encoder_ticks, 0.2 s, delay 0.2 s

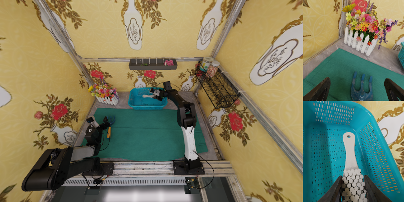R joints 12 137 117 -28 -37 -60, 570 -82 128, 40 69 -60, 91 -22 36, 34. L joints 2 74 2 60 -14 -14, 313 354 128, 94 27 -19, 31 -93 20, 92. Camera -60 -61 805, 64 0 -77, -1 -100 -1
2179,3611,3382,1725,1631,1362,34,2069,2887,2075,2736,1886,1888,92

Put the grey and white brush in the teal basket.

2202,3758,3534,1617,1584,1295,0,2069,2887,2075,2736,1886,1888,92
